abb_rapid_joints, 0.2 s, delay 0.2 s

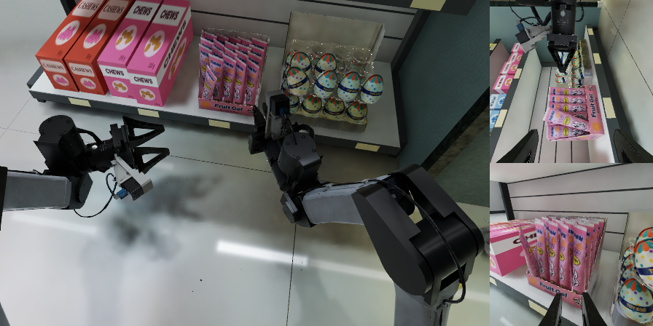R joints 27 118 57 65 11 0, 507 -89 109, 96 28 5, 28 -96 -1, 21. L joints -4 118 56 57 68 94, 439 123 84, 31 -95 -3, -2 3 -100, 76. Camera 9 -17 641, 56 -5 -83, -3 -100 4
T_ROB_R: MoveAbsJ [26.7,118.1,56.6,64.6,10.7,-0.1], vmax, fine, tool0;
T_ROB_R: g_MoveTo 20.7;
T_ROB_L: MoveAbsJ [-4.0,118.1,56.5,57.0,67.7,94.0], vmax, fine, tool0;
T_ROB_L: g_MoveTo 75.7;

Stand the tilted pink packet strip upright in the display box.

T_ROB_R: MoveAbsJ [26.5,124.5,67.3,61.5,-1.9,-2.4], vmax, fine, tool0;
T_ROB_R: g_MoveTo 20.3;
T_ROB_L: g_MoveTo 75.8;
